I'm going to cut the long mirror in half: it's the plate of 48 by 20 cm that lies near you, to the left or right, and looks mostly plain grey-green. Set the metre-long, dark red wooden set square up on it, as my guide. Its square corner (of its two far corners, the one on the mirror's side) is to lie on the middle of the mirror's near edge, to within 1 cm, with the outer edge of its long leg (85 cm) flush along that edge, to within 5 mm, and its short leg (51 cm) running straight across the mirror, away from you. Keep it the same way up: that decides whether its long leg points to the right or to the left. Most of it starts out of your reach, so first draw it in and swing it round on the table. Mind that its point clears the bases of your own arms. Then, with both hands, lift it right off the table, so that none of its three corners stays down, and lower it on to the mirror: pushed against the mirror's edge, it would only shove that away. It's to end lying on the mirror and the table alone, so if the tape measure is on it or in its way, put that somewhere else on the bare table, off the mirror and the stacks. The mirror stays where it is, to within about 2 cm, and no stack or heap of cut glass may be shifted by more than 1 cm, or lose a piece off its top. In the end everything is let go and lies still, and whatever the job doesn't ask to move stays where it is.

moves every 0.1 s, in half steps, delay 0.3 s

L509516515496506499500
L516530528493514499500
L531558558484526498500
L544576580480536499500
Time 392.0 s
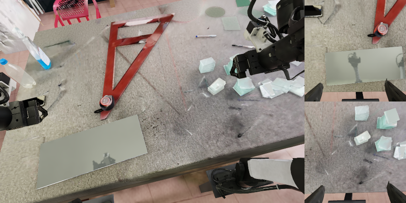C558 R564603339492589546598500519092 L395603304491588547598498521092

L552588595476544501500
L554590596475548503500
L555584597476550504500
L555572605481550505500
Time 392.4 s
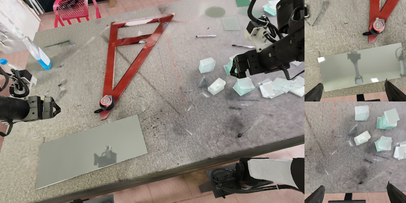C558 R564603339492589546598500519092 L402615316500593537600497506092

L554562612487550507500
L553564611487552510500
L552574602484552510500
L550578601484552513500
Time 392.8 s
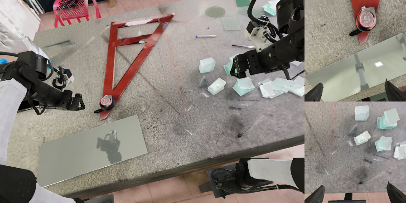C558 R564603339492589546598500519092 L411632332508598519598496482092

L543580588487550513500
L538578578490548513500
L525566555491540511500
L516558544495536509500
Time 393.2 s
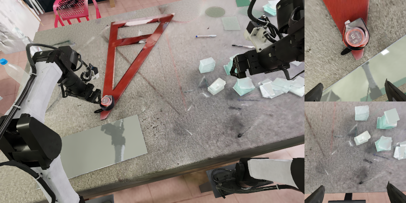C558 R564603339492589546598500519092 L419648347506600505591496459092

L510538526499526507500
L506522518501520506500
L506506512502514504500
L507502513503510502500
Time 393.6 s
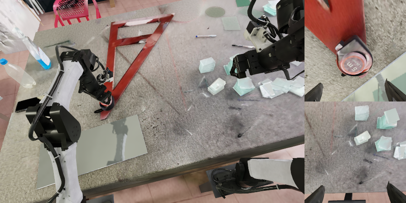C558 R564603339492589546598500519092 L422660353502600496583496445092

L508500512504508501500
L510498510504508501500
L510498510504508501500
L510498510503506500500
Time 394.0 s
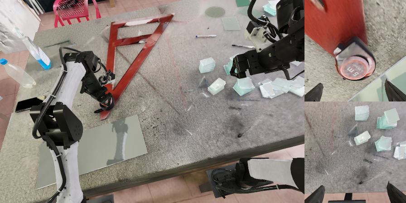C558 R564603339492589546598500519092 L422661353501600496581497442092

L508498509
L505498507
hold
hold
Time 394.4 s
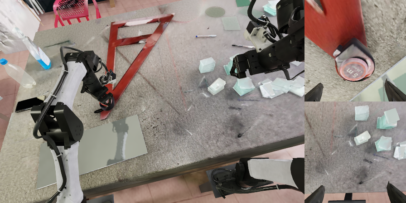C558 R564603339492589546598500519092 L423660354500600497580498440092

hold
hold
hold
hold
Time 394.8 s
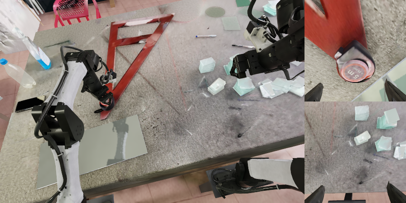C558 R564603339492589546598500519092 L423661355500600498580498439092

L500520500
L500536497
L500540490
L500530484
L499518492
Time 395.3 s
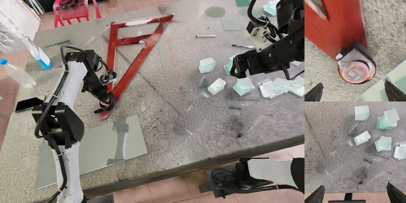C558 R564603339492589546598500519092 L423663356500600499579499439092

L499516492
L499512489
L500504490
L500502490
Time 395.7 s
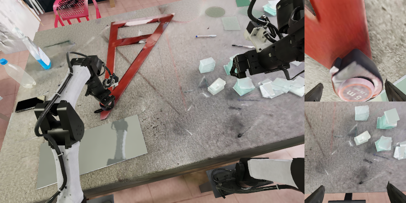C558 R564603339492589546598500519092 L423670355500600497579498439092

L499502492
L499504492
L499498492
L499492492
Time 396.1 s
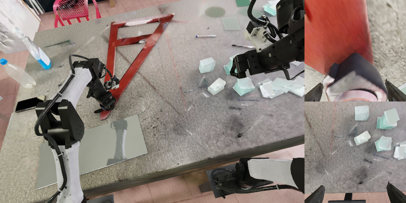C558 R564603339492589546598500519092 L423673355500600496579497439092

L501488493
L499486494
L499486494
L498484496
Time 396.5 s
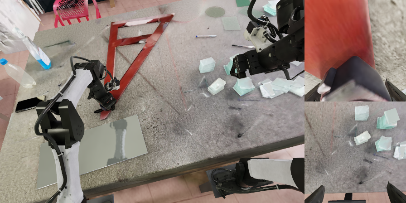C558 R564603339492589546598500519092 L423674355500600496579497439092

L500484497
L500484500
L500488503
L499494502
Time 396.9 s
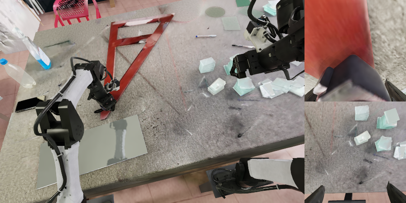C558 R564603339492589546598500519092 L423674354500600495579497439092

hold
hold
hold
L500500500500500500460
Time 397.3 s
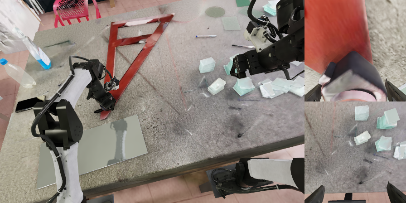C558 R564603339492589545598500519092 L423673354500600497579498439092

L500500500500500500460
L499500502502500501460
L500500500500500500460
L500500500500500500460
L500486500
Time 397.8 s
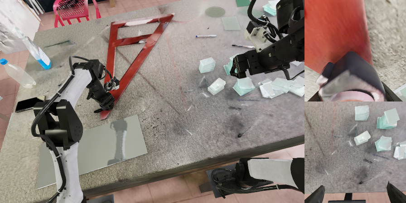C558 R564603339492589545598500519092 L423673354500600497579498439072

L500472500
L487448497502498501490
L474426500504494501490
L432414489510490500490
L393408477513488500490
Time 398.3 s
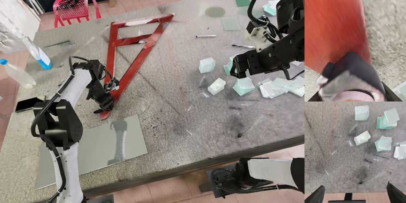C558 R564603339492589545598500519092 L423672352500600493579495439072

L357416455513484500490
L345436441507484501490
L351462431503488500490
L358480434500492500490
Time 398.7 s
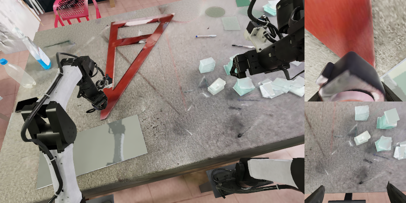C558 R564603339492589545598500519092 L411660348501600496583497445072

L360488435500494500490
L359490437503494500490
L358492434504494501490
L357494433504494501490
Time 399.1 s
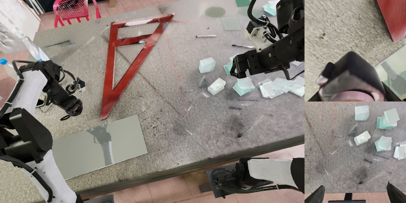C558 R564603339492589545598500519092 L386656336501600495589497454072

L360500432504496501490
L358506434504496501490
L359518440503496502490
L355530444502494501490
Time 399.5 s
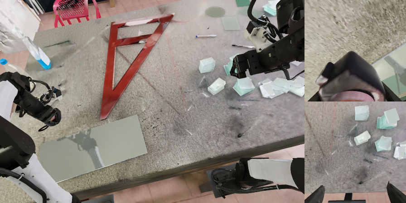C558 R564603339492589545598500519092 L363657324502600496592496461072

L364552449500496500490
L376566450500496497490
L406570461500498497490
L425568476501498498490
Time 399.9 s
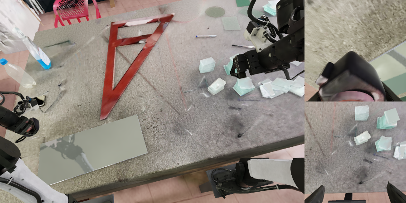C558 R564603339492589545598500519092 L343658315501600498594499467072

L455554490
L471544498
L480534499
L487534497
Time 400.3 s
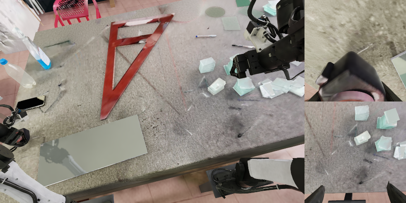C558 R564603339492589545598500519092 L329669307502600497596497471072

L492538494
L496540489498498493490
L497538488498498493490
L497534488498498493490
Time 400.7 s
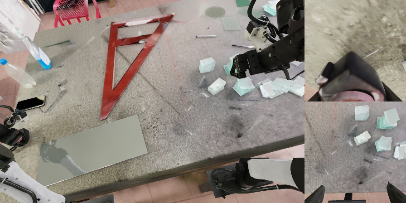C558 R564603339492589545598500519092 L327670309499600499595500470072

L497530488498498493490
L496528489498498493490
L496528489498498493490
L496526492498498493490
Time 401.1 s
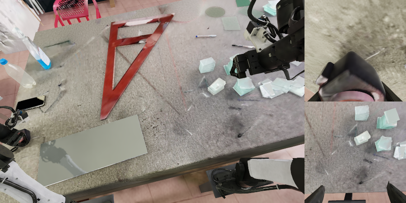C558 R564603339492589545598500519092 L327671309500600499595500470072

L498518496
L499504502
L499496504
L498496506
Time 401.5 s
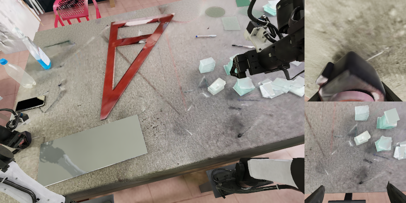C558 R564603339492589545598500519092 L327675307502600497596497471072

L498496506
L498498506
L499498504
L499498504
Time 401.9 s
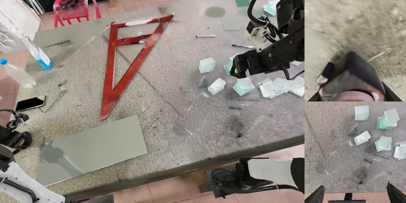C558 R564603339492589545598500519092 L327675307502600497596497471072

hold
hold
hold
hold
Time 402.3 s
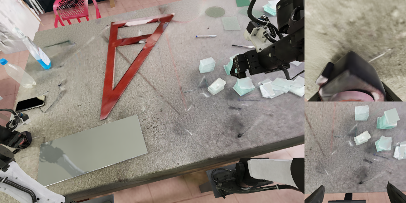C558 R564603339492589545598500519092 L327675308502600498596497471072

L500498500500500503521
L500498500500500503521
L502498497499500502518
L502498497
L502498497
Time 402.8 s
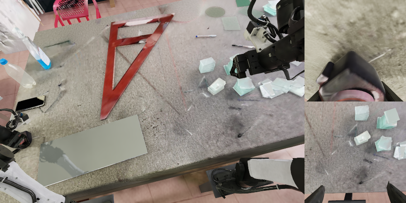C558 R564603339492589545598500519092 L327675308502600498596497471090

L502498497
L502486497
L500474500
L499458502
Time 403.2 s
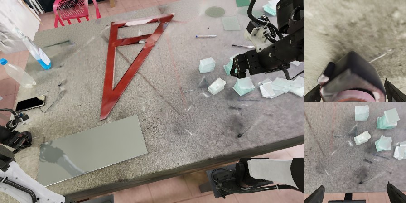C558 R564603339492589545598500519092 L326675308502600499596498471091

L489444507
L488438508
L489434507
L509436515505500504500
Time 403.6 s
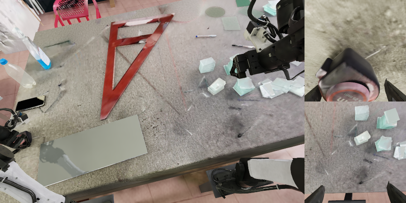C558 R564603339492589545598500519092 L327671307504600497596496471091

L528442522507498501500
L571448536510496497500
L608438557516496500500
L638440571518494499500
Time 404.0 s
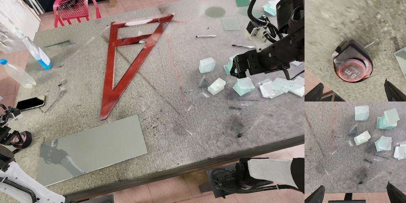C558 R564603339492589545598500519092 L328663307503600498596496471091

L648454571521492496500
L648476564519488492500
L646488557516486490500
L647494555513486490500
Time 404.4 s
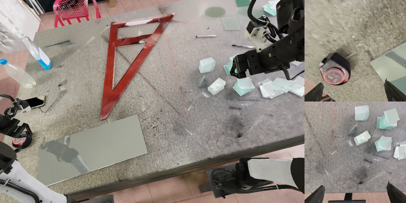C558 R564603339492589545598500519092 L343656315502600504595499470091

L647494555513486490500
L647496555515486491500
L646498554515484491500
L643504552513484490500
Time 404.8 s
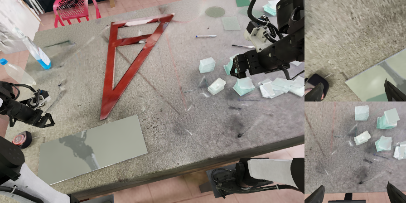C558 R564603339492589545598500519092 L369654327504599514596500472091

L642510549513484490500
L639518546513484490500
L639522544512482492500
L624528540509482492500
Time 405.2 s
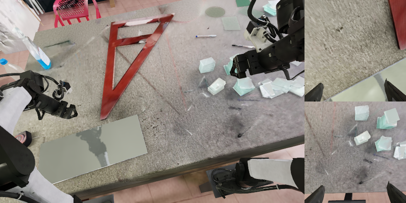C558 R564603339492589545598500519092 L389655336505597522597501474091

L609534533508482493500
L577542522505484497500
L557554512501486498500
L530554501497488500500
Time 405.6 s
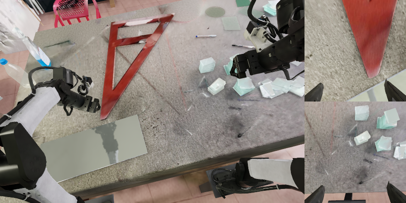C558 R564603339492589545598500519092 L415659347509594533597499477091

L515554494494490501500
L503548490490492503500
L502538491490494503500
L502530491490496503500
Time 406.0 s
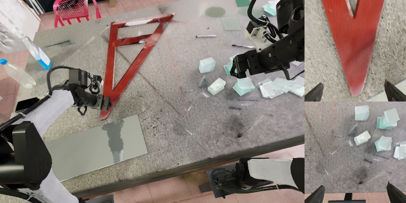C558 R564603339492589545598500519092 L422663350509592539598498481091

L503528492492498504500
L503528492492498504500
L503528492492498504500
L502522494493498502500
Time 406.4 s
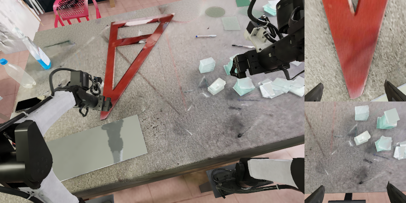C558 R564603339492589545598500519092 L421664349508592538598498483091

L501514496
L500506497
L500504497
L500502497
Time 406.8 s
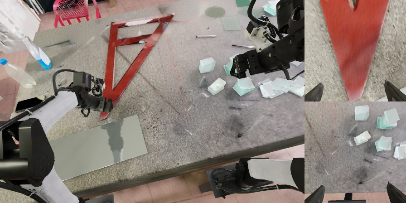C558 R564603339492589545598500519092 L422667349507593535599499483091

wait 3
L499514502
L499526504
L499526504
L499522504
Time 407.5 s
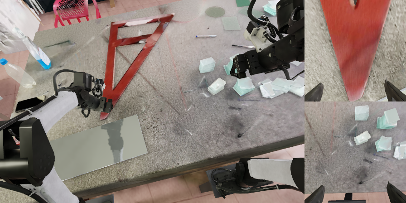C558 R564603339492589545598500519092 L422668349507594535599499484091

L499514507
L499514507
L499516504
L499516504
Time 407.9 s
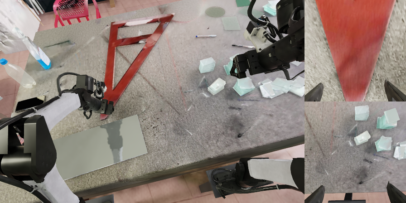C558 R564603339492589545598500519092 L422673349507594534599499484091

L499514504
L499510504
L499504504
L499498507
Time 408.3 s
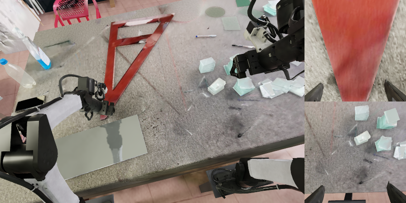C558 R564603339492589545598500519092 L422676348507594533599499484091

L499498507
L499498507
L498498506
L499498504
hold
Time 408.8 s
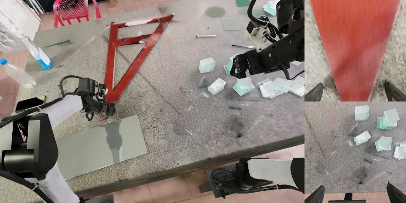C558 R564603339492589545598500519092 L422677349507594534599499484091

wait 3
L499498502500500500460
L499498502500500500460
L499498502501500498460
L499498502500500500460
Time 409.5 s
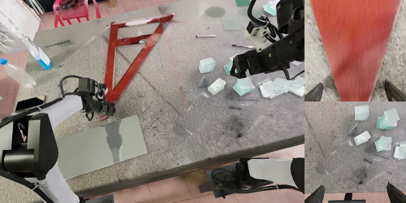C558 R564603339492589545598500519092 L422677349507594534599499484081

L499498502500500500460
L499498502502500501460
L499486502
L499474502
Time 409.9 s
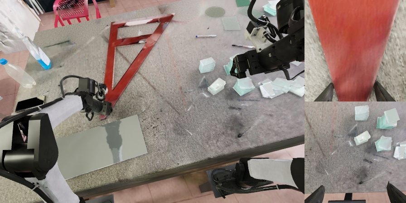C558 R564603339492589545598500519092 L422677349507594534599499484059

L517466511500498500490
L535460520503496500490
L571458536506490499490
L601460549506486499490
L619462559507482501490
L624464562510480500490
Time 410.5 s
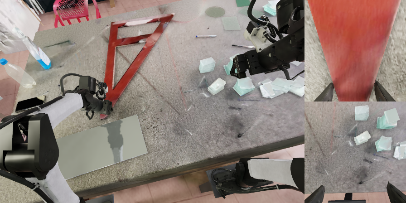C558 R564603339492589545598500519092 L425675349506595532599499485059

L625468558512478502490
L624466552512478502490
L625466542514476501490
L624464534514474501490
